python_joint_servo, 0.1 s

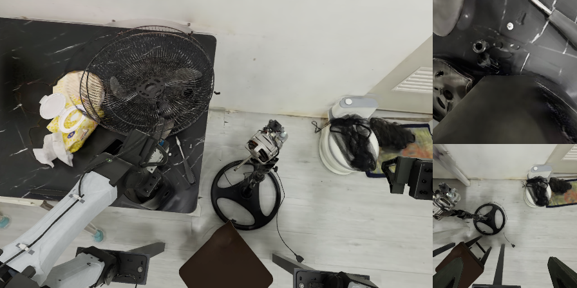R joints -12 77 98 -84 -7 -12, 277 -349 312, 47 3 -88, 3 -100 -2, 92. L joints -20 84 52 -51 -4 9, 251 235 70, 15 3 -99, -47 -88 -9, 2. Camera 134 23 820, 30 3 -95, 9 -100 0
right.servo_j([-0.215, 1.348, 1.706, -1.459, -0.125, -0.209])
right.gripper.move(0.092)
left.servo_j([-0.340, 1.459, 0.900, -0.884, -0.075, 0.161])
left.gripper.move(0.002)

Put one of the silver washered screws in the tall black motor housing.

left.servo_j([-0.338, 1.453, 0.867, -0.871, -0.070, 0.162])
left.gripper.move(0.000)
